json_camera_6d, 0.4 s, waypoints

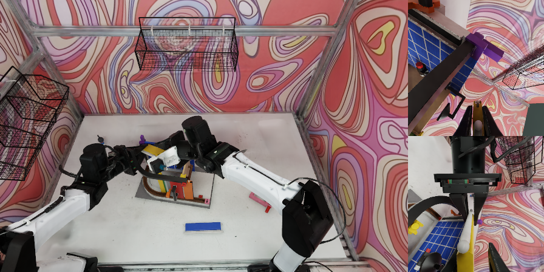R -144 41 748, -84 1 54, -23 -91 -35, 27. L -209 45 812, 62 -42 66, -26 -91 -34, 10. Camera 872, 0 -64 -77
{"right": {"position": [-0.144, 0.041, 0.748], "rotation": [-0.487, 0.415, -0.768, -0.229, -0.910, -0.347], "gripper": 0.027}, "left": {"position": [-0.209, 0.045, 0.812], "rotation": [-0.741, -0.034, 0.671, -0.262, -0.905, -0.335], "gripper": 0.010}}

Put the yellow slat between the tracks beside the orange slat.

{"right": {"position": [-0.158, 0.050, 0.757], "rotation": [-0.165, 0.388, -0.907, -0.248, -0.906, -0.343], "gripper": 0.028}, "left": {"position": [-0.209, 0.045, 0.812], "rotation": [-0.740, -0.036, 0.671, -0.259, -0.906, -0.335], "gripper": 0.000}}
